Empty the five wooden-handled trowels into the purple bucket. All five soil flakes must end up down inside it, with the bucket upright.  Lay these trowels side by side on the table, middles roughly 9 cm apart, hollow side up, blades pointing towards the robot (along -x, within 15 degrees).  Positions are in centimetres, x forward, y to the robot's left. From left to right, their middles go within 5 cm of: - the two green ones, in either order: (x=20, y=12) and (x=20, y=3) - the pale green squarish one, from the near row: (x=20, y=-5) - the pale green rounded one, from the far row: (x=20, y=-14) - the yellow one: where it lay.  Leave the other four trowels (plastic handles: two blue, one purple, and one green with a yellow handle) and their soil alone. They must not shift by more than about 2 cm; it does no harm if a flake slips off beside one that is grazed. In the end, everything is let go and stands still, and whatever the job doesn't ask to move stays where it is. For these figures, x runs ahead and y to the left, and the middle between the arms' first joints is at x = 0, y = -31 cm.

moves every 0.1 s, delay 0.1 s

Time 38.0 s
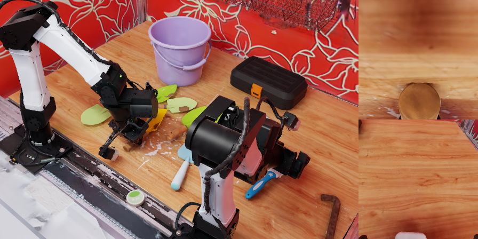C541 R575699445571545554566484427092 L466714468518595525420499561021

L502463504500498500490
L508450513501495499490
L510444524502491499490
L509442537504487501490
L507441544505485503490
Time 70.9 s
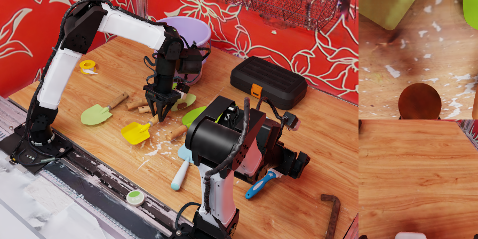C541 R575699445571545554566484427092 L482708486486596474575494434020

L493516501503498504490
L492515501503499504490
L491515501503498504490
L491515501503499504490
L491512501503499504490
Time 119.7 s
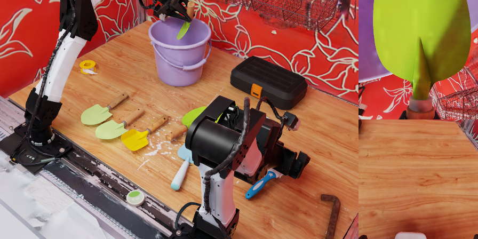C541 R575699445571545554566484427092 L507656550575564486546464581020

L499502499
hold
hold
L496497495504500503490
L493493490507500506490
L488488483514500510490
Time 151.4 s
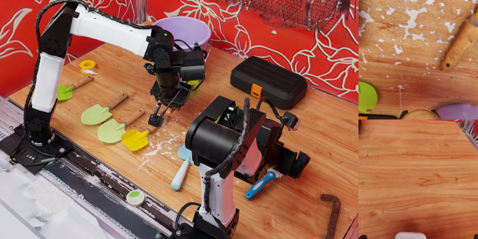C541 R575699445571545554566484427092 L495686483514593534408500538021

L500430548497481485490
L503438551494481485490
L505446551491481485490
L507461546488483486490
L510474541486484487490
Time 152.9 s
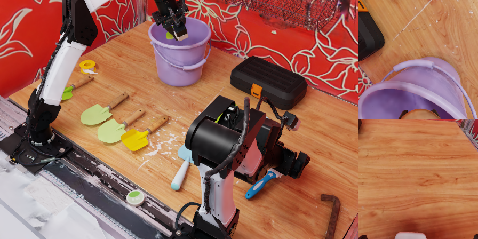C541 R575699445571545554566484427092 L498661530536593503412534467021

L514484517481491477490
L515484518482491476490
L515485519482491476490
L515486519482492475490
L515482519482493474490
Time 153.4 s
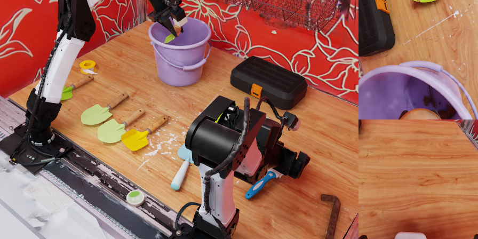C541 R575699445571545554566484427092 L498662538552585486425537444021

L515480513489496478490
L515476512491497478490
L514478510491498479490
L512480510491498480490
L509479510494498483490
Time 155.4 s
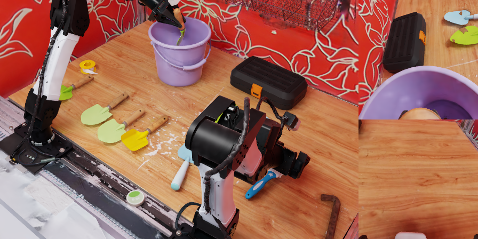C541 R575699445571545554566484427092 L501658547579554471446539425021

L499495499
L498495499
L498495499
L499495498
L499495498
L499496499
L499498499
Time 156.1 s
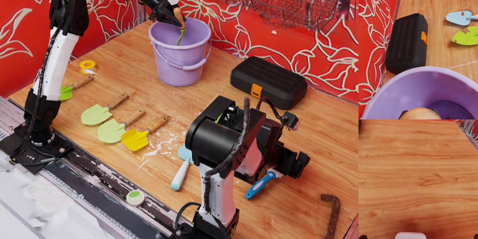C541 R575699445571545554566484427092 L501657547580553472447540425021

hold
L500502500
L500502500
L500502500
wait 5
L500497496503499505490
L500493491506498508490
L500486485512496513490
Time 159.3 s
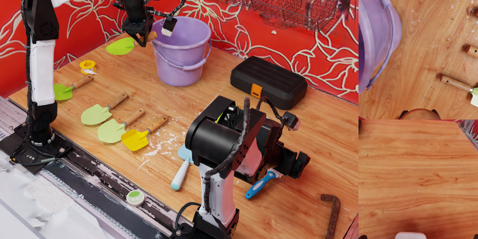C541 R575699445571545554566484427092 L471663523513598516473519406021

L466526507497476508490
L466526508497474508490
L468526508497474508490
L468526507496474508490
L469525507496474508490
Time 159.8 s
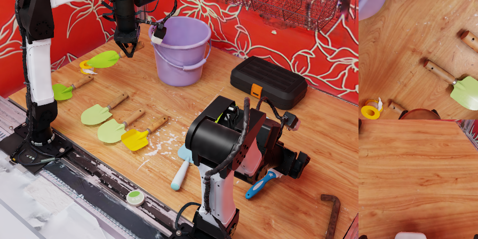C541 R575699445571545554566484427092 L458674523499600508502508400021

L469525507496474508490
L470525506495475508490
L471526505495475508490
L473526504494475508490
L474528503493475508490
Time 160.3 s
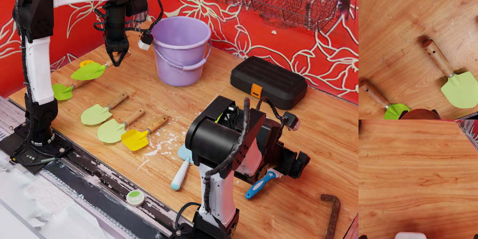C541 R575699445571545554566484427092 L446683525490599497534501406021

L474529504492475508490
L474532504491475509490
L475534504490475509490
L476534503489475509490
L476536502489475508490
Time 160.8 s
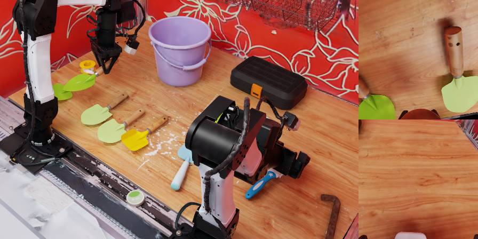C541 R575699445571545554566484427092 L436693527487598483563494423021

L477538501490477508490
L483530499492484507490
L490529499494490506490
L494527499496495504490
L494529498496497504490
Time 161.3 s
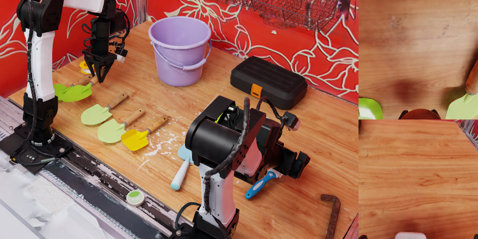C541 R575699445571545554566484427092 L431702528489596473578492438021

L493527498496498504490
L494524498497499504490
L494521498497500504490
L494519497497500504490
L493518497497500505490
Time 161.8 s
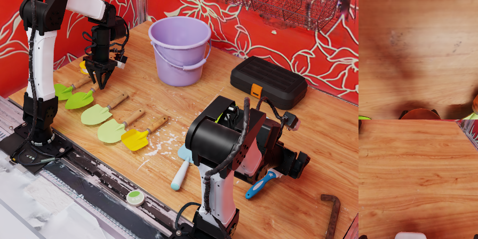C541 R575699445571545554566484427092 L431708528490596472580491440021

L492518496496500505490
L492518496496500505490
L492516496496500505490
L492512495496500505490
L492510495496500505490
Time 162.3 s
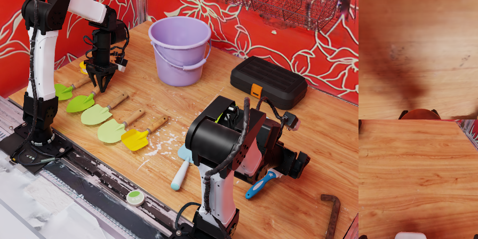C541 R575699445571545554566484427092 L431712528490596472580492441021

L492509494496500505490
L492509494496500505490
L491509494496500505490
L492507495496501505490
L494504497498501504490
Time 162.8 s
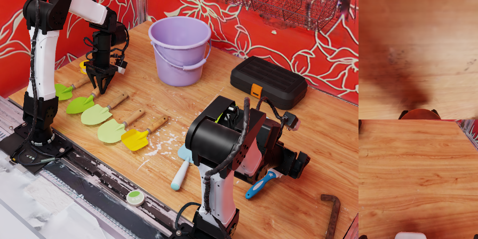C541 R575699445571545554566484427092 L430714527488594469581491441021

L496501499
L497499499
L497499499
L498499499
L499499498
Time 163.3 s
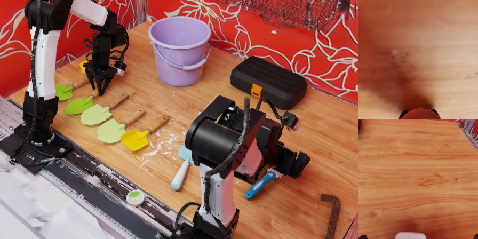C541 R575699445571545554566484427092 L429714527486594470580493441021

L499499498
hold
hold
hold
hold
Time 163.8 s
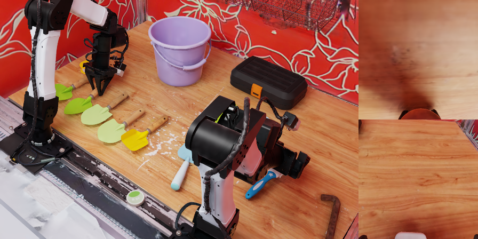C541 R575699445571545554566484427092 L429714527486594469580493441021

L501499500500500499540
L500499500500500499540
L501500500500500499525
hold
hold
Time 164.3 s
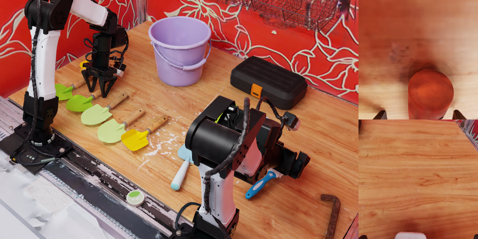C541 R575699445571545554566484427092 L429714527485594469580493441060

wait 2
L501493501
L501486501
L501473502
L502460503
L503449505508500496500
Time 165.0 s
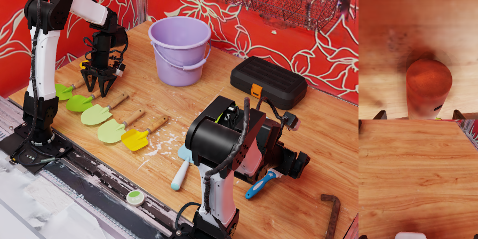C541 R575699445571545554566484427092 L428710527485593468580493441060

L501445503512500494500
L500448500515501492500
L501452501517501492500
L502457503519501491500
L502459504520501491500
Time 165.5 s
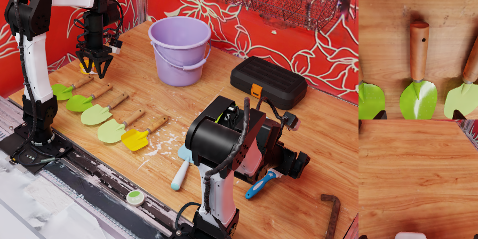C541 R575699445571545554566484427092 L429691527495599486580495440060

L502473503514501494500
L502486503508500497500
L502497504503500500500
L502500504
L502500504
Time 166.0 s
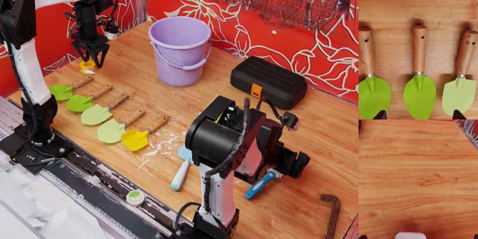C541 R575699445571545554566484427092 L429683527500600497579498439060

L502500504
L502500504
L502500504
L502500504
L502500504
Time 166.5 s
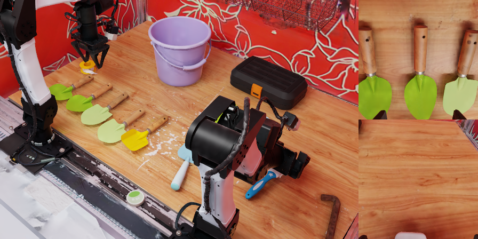C541 R575699445571545554566484427092 L429684527499600497579499439060

L502499503
L502499503
L502499502
L501499501
hold
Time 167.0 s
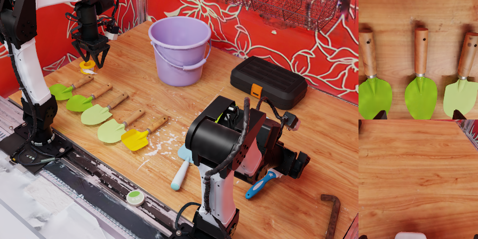C541 R575699445571545554566484427092 L429684528499600498579499439060

hold
hold
hold
hold
hold
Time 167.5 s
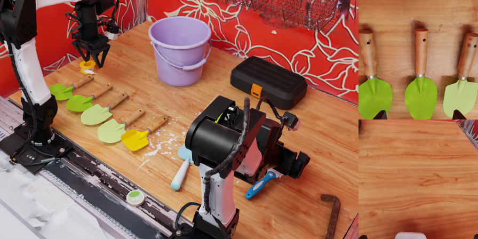C541 R575699445571545554566484427092 L429684528500600498579499439060

hold
hold
hold
hold
hold
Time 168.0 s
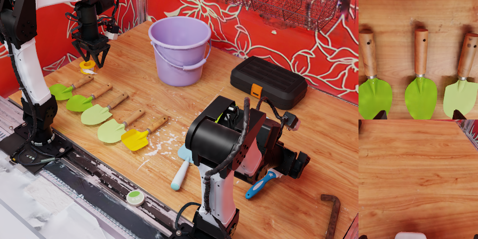C541 R575699445571545554566484427092 L429684528500600498579499439060

hold
hold
hold
hold
hold
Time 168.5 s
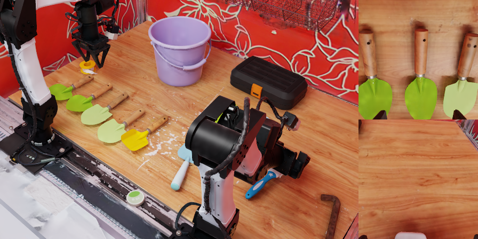C541 R575699445571545554566484427092 L429684528500600498579499439060

done
